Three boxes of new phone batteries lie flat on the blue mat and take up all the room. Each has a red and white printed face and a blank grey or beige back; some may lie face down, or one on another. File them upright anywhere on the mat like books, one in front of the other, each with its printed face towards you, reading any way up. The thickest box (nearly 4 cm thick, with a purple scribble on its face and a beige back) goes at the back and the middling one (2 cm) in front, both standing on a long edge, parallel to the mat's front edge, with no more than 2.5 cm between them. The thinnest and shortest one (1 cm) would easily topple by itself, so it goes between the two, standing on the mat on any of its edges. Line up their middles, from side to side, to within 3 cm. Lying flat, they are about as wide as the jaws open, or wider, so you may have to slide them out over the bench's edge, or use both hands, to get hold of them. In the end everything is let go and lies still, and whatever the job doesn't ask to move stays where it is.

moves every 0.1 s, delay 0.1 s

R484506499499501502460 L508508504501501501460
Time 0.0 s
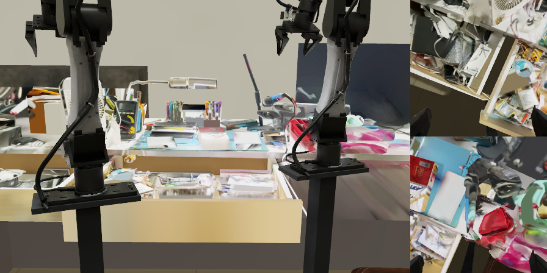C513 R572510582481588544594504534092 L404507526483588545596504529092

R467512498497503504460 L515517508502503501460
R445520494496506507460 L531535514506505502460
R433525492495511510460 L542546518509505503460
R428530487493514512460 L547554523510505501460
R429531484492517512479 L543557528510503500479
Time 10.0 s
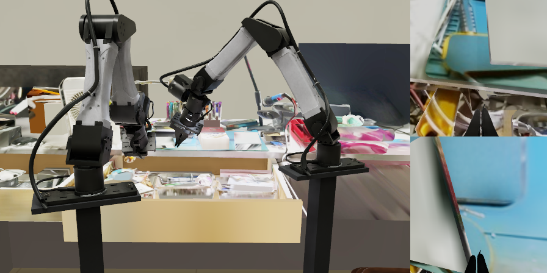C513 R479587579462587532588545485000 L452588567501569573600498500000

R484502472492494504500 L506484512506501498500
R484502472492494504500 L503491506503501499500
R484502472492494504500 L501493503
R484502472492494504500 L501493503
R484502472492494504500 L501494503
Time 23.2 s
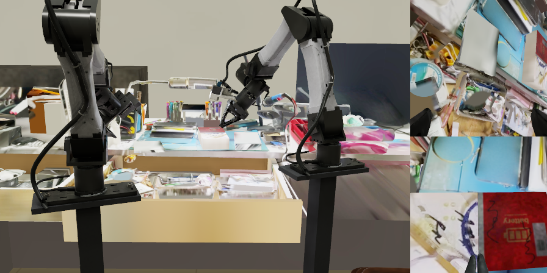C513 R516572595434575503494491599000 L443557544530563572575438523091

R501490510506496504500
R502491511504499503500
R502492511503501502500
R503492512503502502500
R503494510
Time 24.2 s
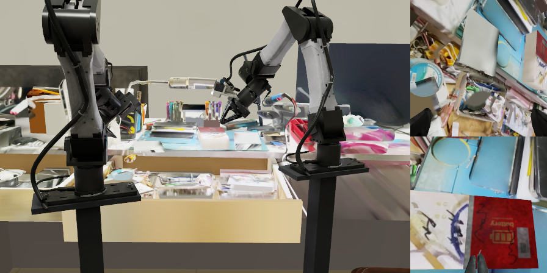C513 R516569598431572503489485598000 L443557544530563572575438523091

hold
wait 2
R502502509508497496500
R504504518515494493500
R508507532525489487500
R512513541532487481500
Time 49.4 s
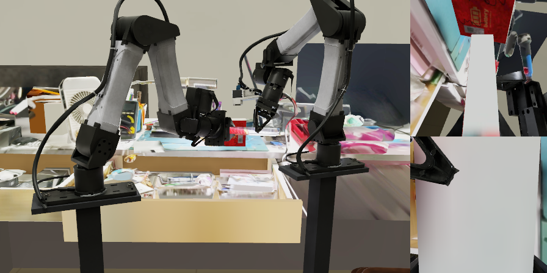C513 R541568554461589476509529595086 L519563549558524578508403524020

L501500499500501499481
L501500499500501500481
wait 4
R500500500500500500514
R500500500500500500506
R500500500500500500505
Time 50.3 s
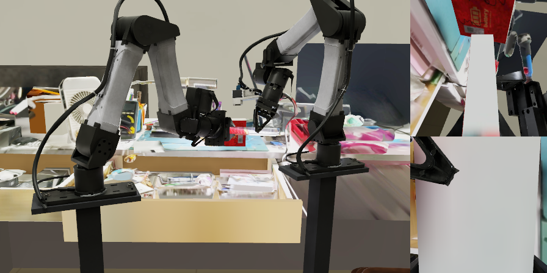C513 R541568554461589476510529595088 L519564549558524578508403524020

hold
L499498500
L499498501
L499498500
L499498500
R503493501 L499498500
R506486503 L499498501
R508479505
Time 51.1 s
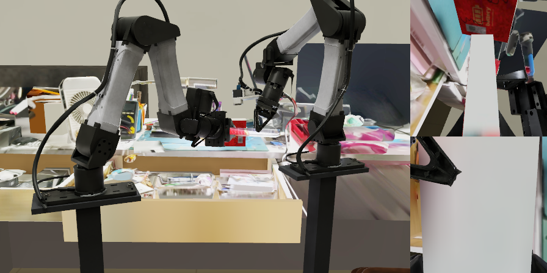C513 R541568553461589476510530595091 L519564549559524577508403525020

R509474505
R507469496503504501500 L503500505495500501490
R504464488505509500500 L508501510490501503490
R499468478504523500500 L513493519484502504490
R494475472503535499500 L519478527481502501490
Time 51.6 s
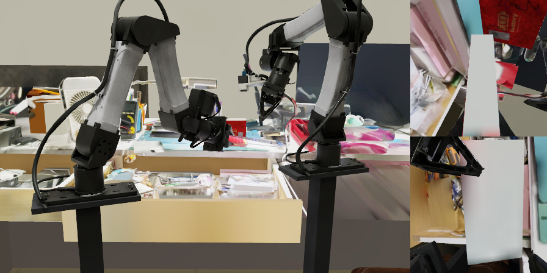C513 R545555551459589479516529594091 L519571550555540573518409537020

R495487472498535499500 L515467529478501499490
R500499478493532498500 L510464528476501497490
R503508489492523497500 L499465525472499496490
R504511494494514497500 L493466524470498496490
R503511497496508497500 L484470524467496494490
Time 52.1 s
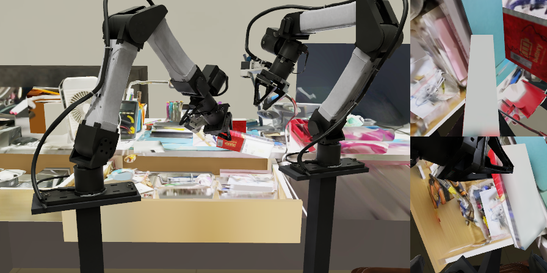C513 R543547543452588495545529585091 L517568560546574550527435571020

R503510497498504497500 L479480524464494493490
R503509497499502497500 L470492521460492490490
R503509497 L467496521460490488490
R502507498 L477495516469492486490
R501504499 L488493512479494486490
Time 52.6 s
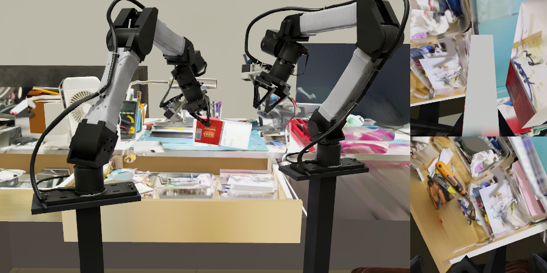C513 R543549542454589496550530582091 L501563569542590513515479597020

R501502499 L501494504488497489490
L510495499494500492490
L511499496496501495490
L509501496496500497490
L508502497497500497490
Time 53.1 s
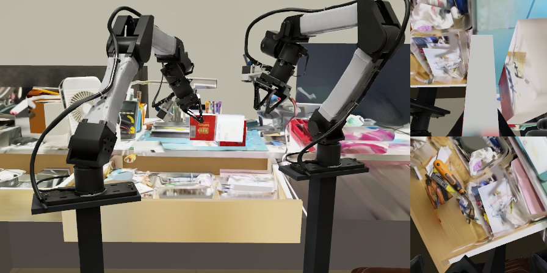C513 R544550542455589496550529581091 L496562573550587503507493599020

L507502497497500498490
L507502497497501498490
L505502497
L504500498
L502499499
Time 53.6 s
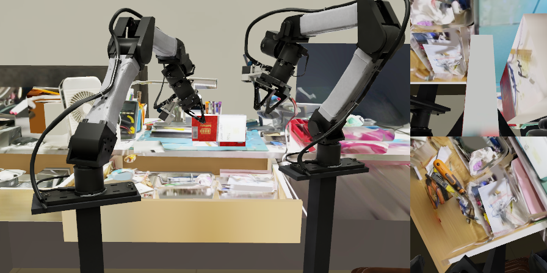C513 R544550542455589496550529581091 L497562573552586501507495600020

hold
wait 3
L500502502
L499505505
L500510509500499501490
L499513511
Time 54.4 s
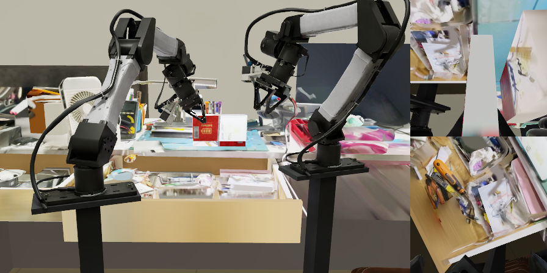C513 R544550542455589496550529581091 L498563574552585501507495600020

L498516510499498502490
L497516508
L496514506
L496513505
L496510505
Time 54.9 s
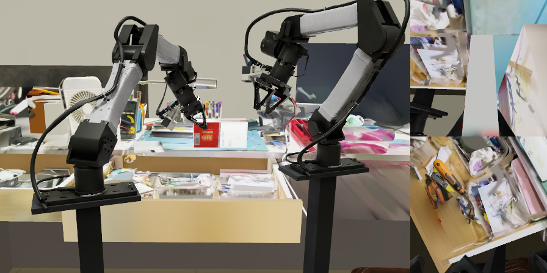C513 R544550542455589496550529581091 L499568575552586499507497600020

L495510502
L494511500
L494511499
L494511499
L494511499
L494511499
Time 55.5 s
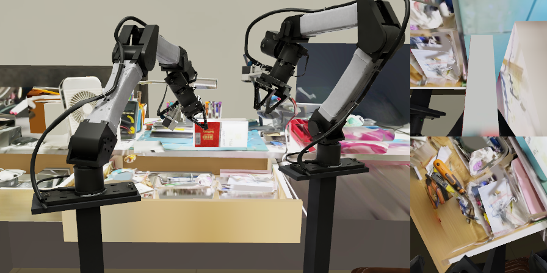C513 R544550542455589496550529581091 L499568577552585501507495600020

L494509499
L496506499
L497504499
L497504499
L497504499
L497504499
L497504499
L498504499
L498504499
L498504499
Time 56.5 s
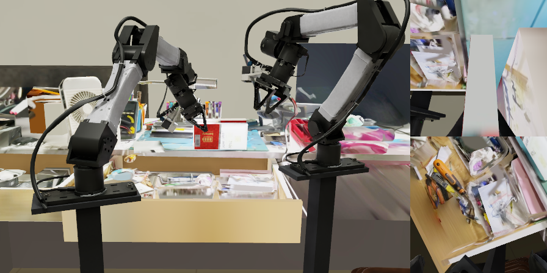C513 R544550542455589496550529581091 L499570576552586500506496600020

L498504499
L498503499
L498503499
L498503499
L498503499
L498503499
L498503499
L498503499499501501514
L498503499499501501509
L499502500500501501507
L501498501
L501492501
L502489502502500499500
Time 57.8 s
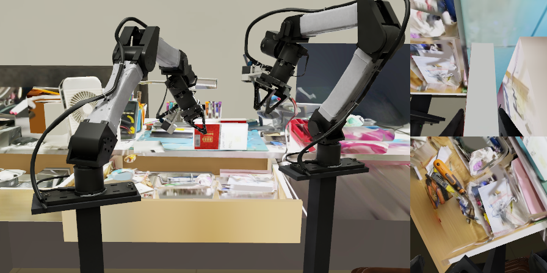C513 R544550542455589496550529581091 L498572576550587500506497600029

L503474504505500497500
L503460506508500496500
L503448505511501495500
L504435507514501494500
L503430506516501494500
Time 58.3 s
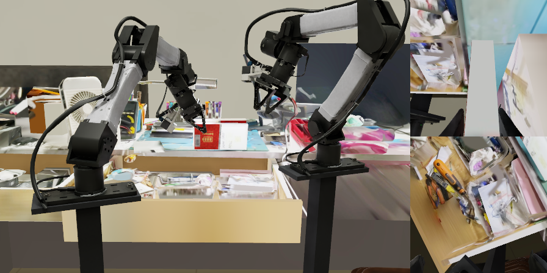C513 R544550542455589496550529581091 L498569576550586501506495600029

L502433504515501494500
R490504508506495495477 L482438492524511501500
R480509516512490490477 L462443480533521508500
R463513526523486485490 L442445473541530516500
R451512536532485483500 L431447472546536522500
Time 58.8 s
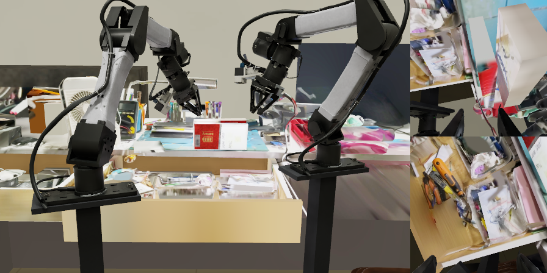C513 R537553543459591497541522588069 L491553572550585514517475595029

R440506536539486486500 L426455470546540528500
R435502534541488489500 L425463468545542532500
R432499529542489493500 L424468468541544537500
R429496526543490496500 L424469468538544540500
R429494520543491498500 L425468469534545544500
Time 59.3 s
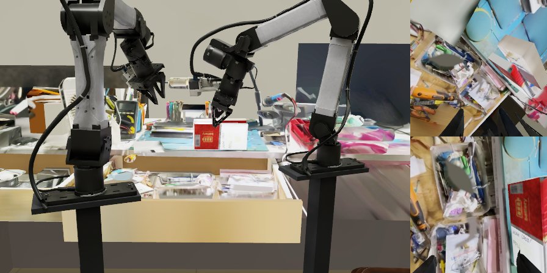C513 R507559551465590527514476596069 L462540557533587537567450556029

R428493516544491500500 L425467468530545547500
R429494516546493500500 L429465465524545549500
R431495517548495499500 L431466463518544551500
R442500528549500495500 L449470470513537543500
R453503538550504492500 L464475477509530535500
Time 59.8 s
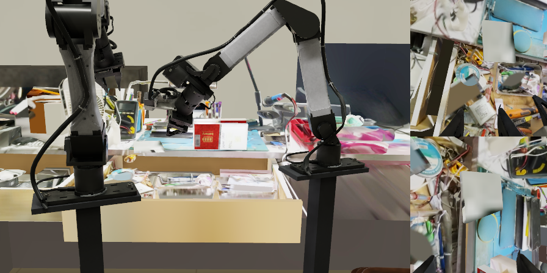C513 R474561552451565558502435576069 L436531543511585552598482508029

R476504542543509488500 L483483487506521522500
R493504539535511485500 L492487494504513513500
R503497528523510488500 L498489497503508507500
R504492519513509492500 L499489497503504504500
R504490515507508496500 L500489498504502502500
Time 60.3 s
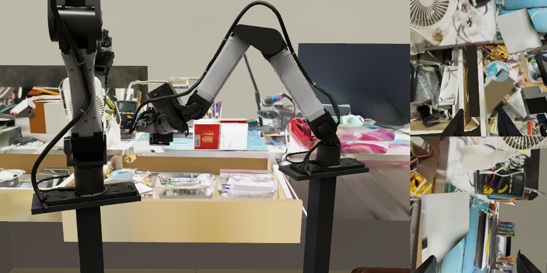C513 R460565561455534582495407535069 L428528538501584555598510482029

R502490513505507500500 L500489498504501501500
R502493511503506500500 L500489499504501501500
R502495511503506501500 L500492500
R502496510502505501500 L500494500
R502499507501503500500 L500495501
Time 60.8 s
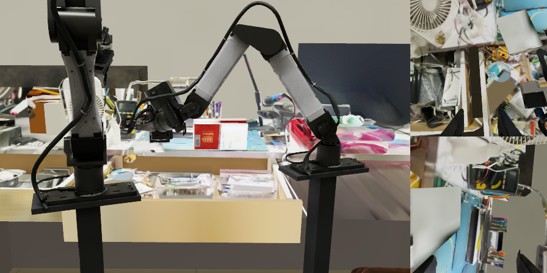C513 R460563562458531585494405532069 L428527537501583556597513481029

R501499504 L500496501
L501496501
L501496501
L501496501
L501497501
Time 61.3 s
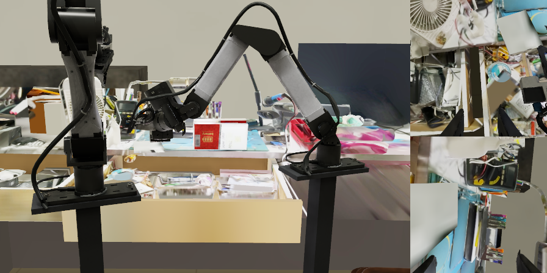C513 R461563564461530587495405531069 L428526537500582557597513481029

L501498501
hold
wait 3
R498504495501500500500
R497508489502500500500
R496517478505500500500
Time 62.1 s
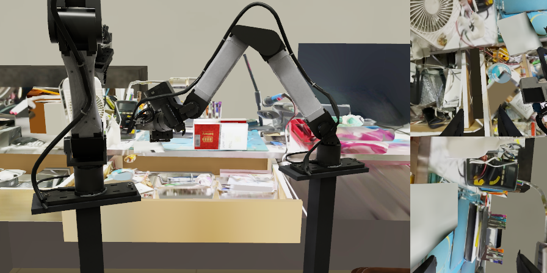C513 R461563564461530587495405531069 L428525537500582557597513481029

R496523468507500500500
R498531470509499498500
R502534481510500497500
R510535503511501495500
R516536516511502492500
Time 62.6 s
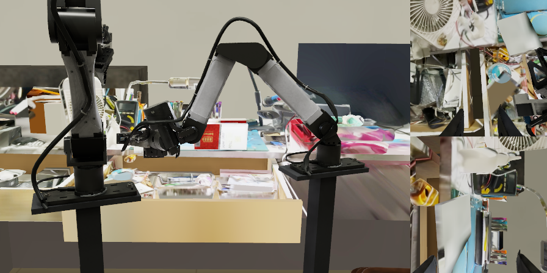C513 R457572557458518589503402522069 L428525537500582557597513481029

R514529520508501489500
R512521525505501488500
R505510523503500492500
R499505519501498496500
R497505513500497497500
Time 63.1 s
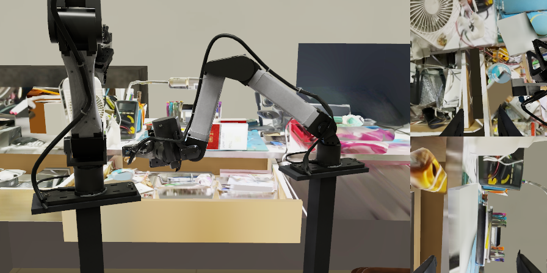C513 R461579566462514592498401514069 L428525537500582558597513481029

R495503509500497498500
R495502503500497499500
R496502499500497499500
R498503498
R498503498
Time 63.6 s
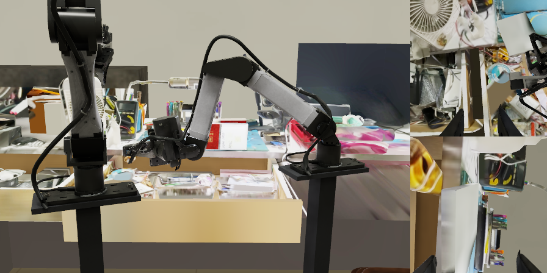C513 R460580569461514591496401513069 L428525537500582558597513481029

R499503498
R499503498
R499502498
R500502498
hold
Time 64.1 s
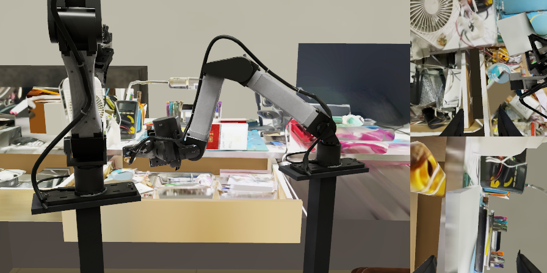C513 R459580569460514591495401513069 L428525537500582558597513481029

hold
hold
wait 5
R501501500500500499460
R502501500500500499460
R501501500500500499460
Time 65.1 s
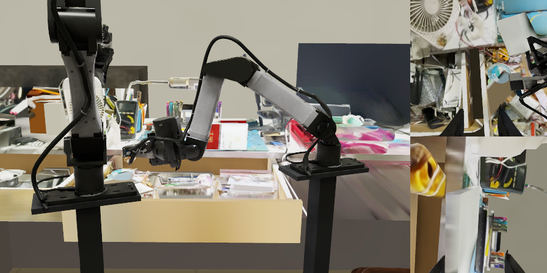C513 R459580569460514591496401513047 L428525537500582558597513481029

R501501500500500500470
R500500500500500500484
R500500500500500500491
R500500500500500500491
R500500500500500500491
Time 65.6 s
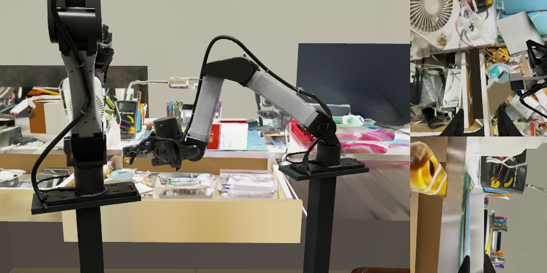C513 R460580569460514591496401513009 L428525537500582557597513481029

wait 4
R500494501
R501488501500500502491
R502473502500500505491
R504459504500499508491
R512445511495497508491
R517433518491495508491
R522423524485495511491
R524421524482494513491
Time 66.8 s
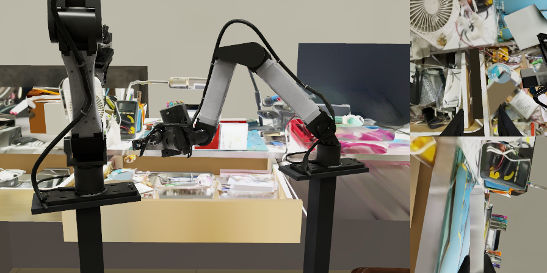C513 R465575571459522588487403518009 L428525537500582557597513481029

R528425521477493512491
R529428518475493511491
R531429516472495510491
R531429514471496509491
R527425512470499510491
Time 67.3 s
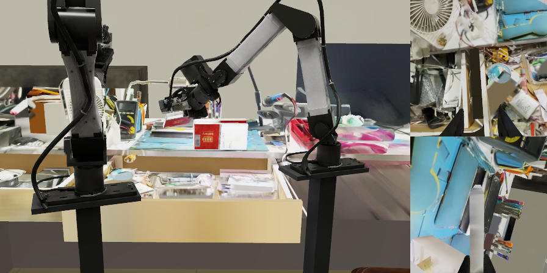C513 R487556581462558572476418553009 L428525537500582557597513481029

R525421511471502511491
R527425507469505510491
R529431504467508508491
R530443499463514508491
R527458495459518508491
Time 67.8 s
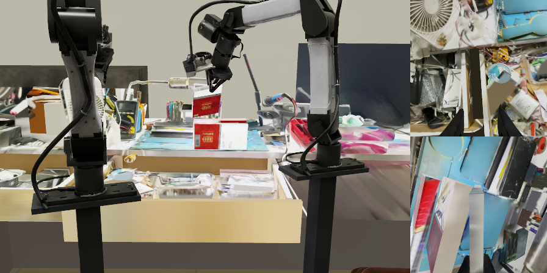C513 R506539585474587542476452584009 L428525537500582557597513481029

R519479491460521509491
R510488490464522511491
R500496492478516511491
R494501495489510510491
R493501496496505508491
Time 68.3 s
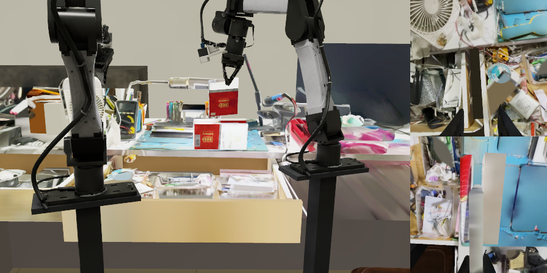C513 R520534582480598499501501600009 L428525537500582557597513481029

R497502495497503505491
R499495497499502505491
R499491498501502505491
R499489498501502505491
R500488498501502505491
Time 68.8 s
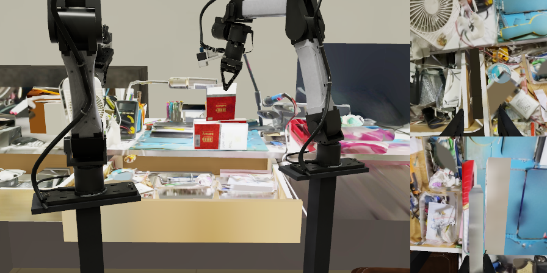C513 R518539581477597496503505600009 L428525537500582557597513481029

R500486498501502505491
R500486498501502505491
R500487498502502504491
R499489499502501503491
R499494500
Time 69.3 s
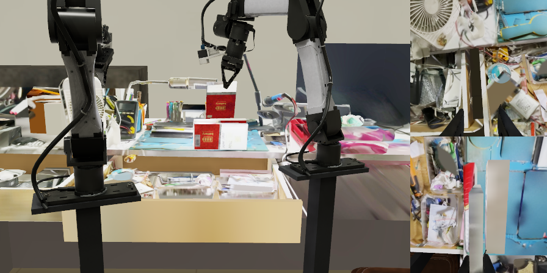C513 R518536581474596496504505600009 L428525537500582557597513481029

hold
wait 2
R500501501
R500502502
R501504503502499501491
R503506503
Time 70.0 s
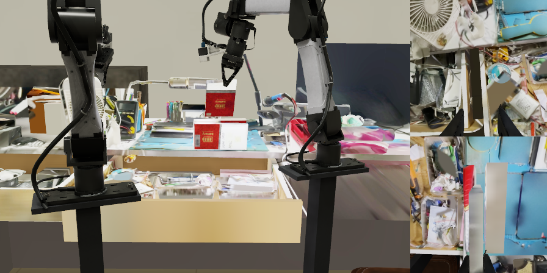C513 R518535581472596498505504600009 L428525537500582557597513481029

R504511500
R504513498501498500491
R503515498
R503516497
R503513497
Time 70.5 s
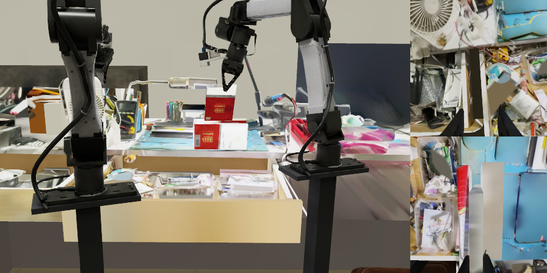C513 R518540582471596500505502600009 L428525537500582557597513481029

R503510497
R503505497
R503502498
R502501498
R502501498
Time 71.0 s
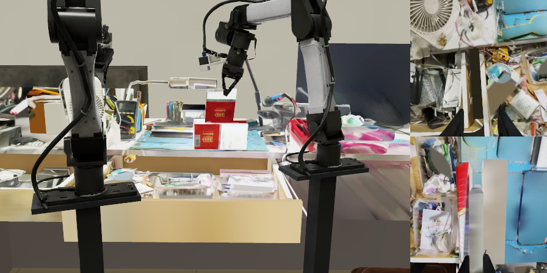C513 R518543582471596499505502600009 L428525537500582557597513481029

R502501498
R502501498
R502501499
hold
hold
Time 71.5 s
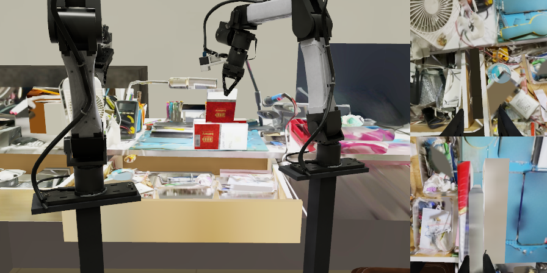C513 R519543581472596499504502600009 L428525537500582557597513481029

hold
hold
hold
R500503500
R500507500
R500515499
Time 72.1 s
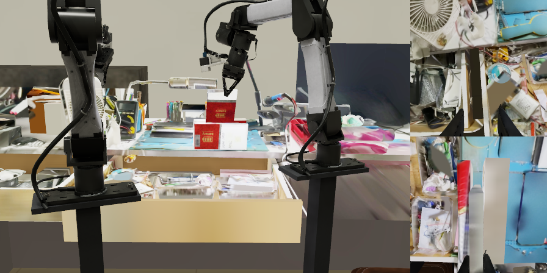C513 R519544582471596499503502600009 L428525537500582557597513481029

R500521499500501500491
R501525498
R501525497
R501524498
R501523498
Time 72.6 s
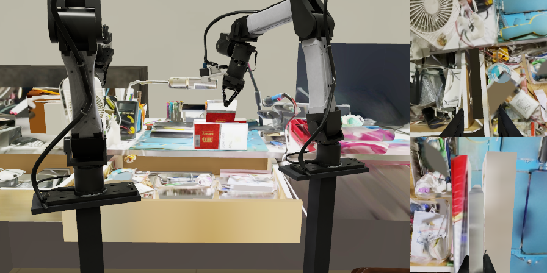C513 R519553582471596500503501600009 L428525537500582557597513481029

R501521498
R501519498
R501515498
R501513499
R500510499
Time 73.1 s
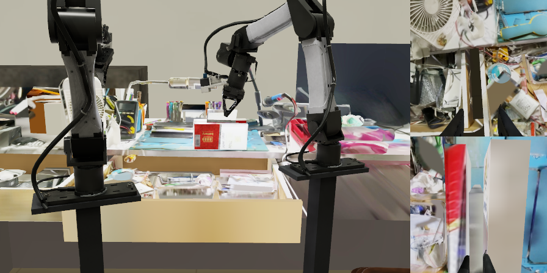C513 R519560581470596501503500600009 L428525537500582557597513481029

R500508499
R500506499
R500505499
R500504500
R500504500
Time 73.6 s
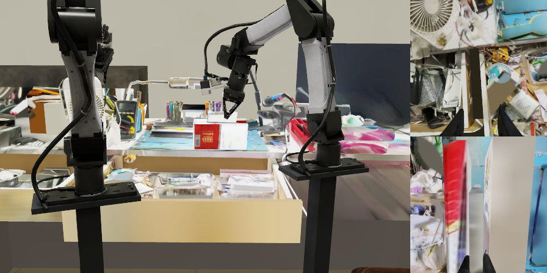C513 R519562581471596501503500600009 L428525537500582557597513481029

R500504500
R500504500
R500504500
R500504500
R500504500
R500504500
R500503500
R500502500
R500502500
R500502500
R500502500
R500502500
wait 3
R500502500
hold
R500502500500500500533
R500502499500499500533
R500500499500499500521
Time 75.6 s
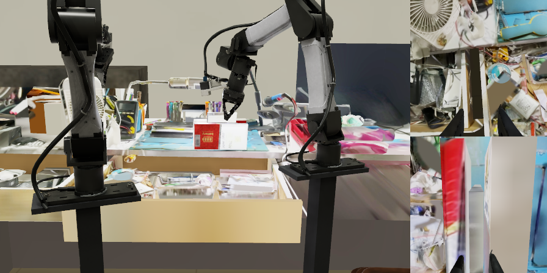C513 R519563581471596499504502600030 L428525537500582557597513481029

R500495500
R500495500
R500495500
R500495500
R500495500
R500495500
R500495500
R499485500
R499475501
R497460503
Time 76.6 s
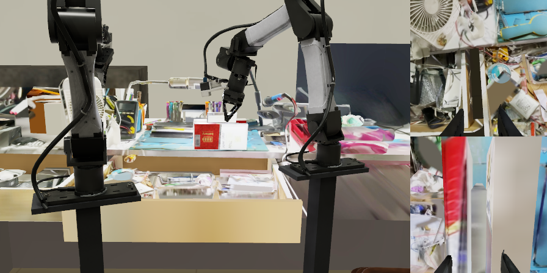C513 R520562580473596498504503600041 L428525537500582557597513481029

R494448507503500503500
R494438507504500503500
R494433507504500503500
R495446506504500503500
R495463506503500502500
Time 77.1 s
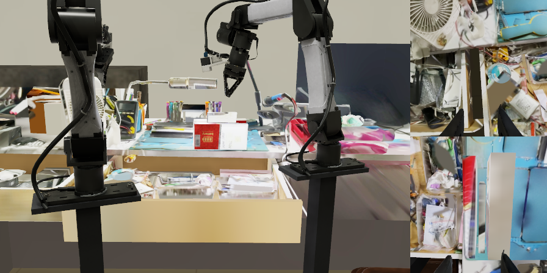C513 R520540580472596499504503600041 L428525537500582557597513481029

R497486503
R496497504
R496504504
R497504504
R497505504
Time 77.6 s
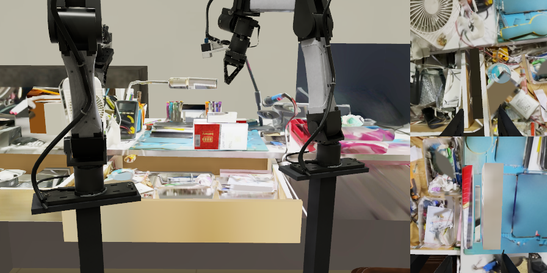C513 R520533581470595501504500600041 L428525537500582557597513481029

R497505503
R497504503
R498502502
hold
hold
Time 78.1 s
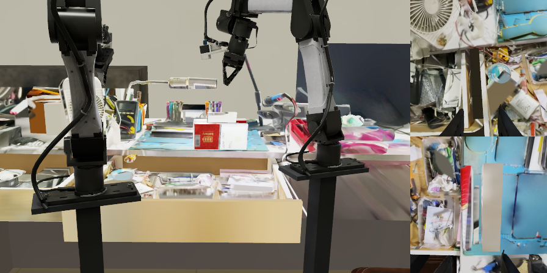C513 R519534582471596500504501600041 L428525537500582557597513481029

hold
hold
hold
hold
hold
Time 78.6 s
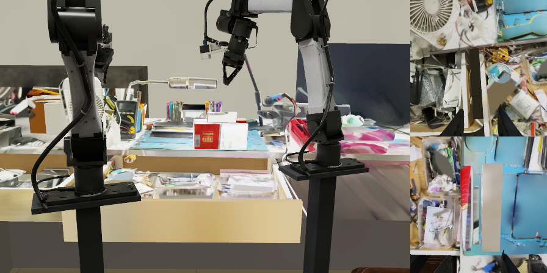C513 R519534582471596500504501600041 L428525537500582557597513481029

hold
hold
hold
hold
hold
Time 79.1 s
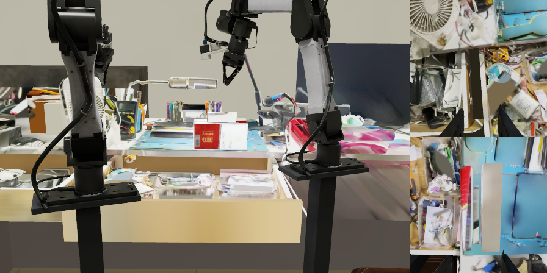C513 R519534582471596500504501600041 L428525537500582557597513481029

hold
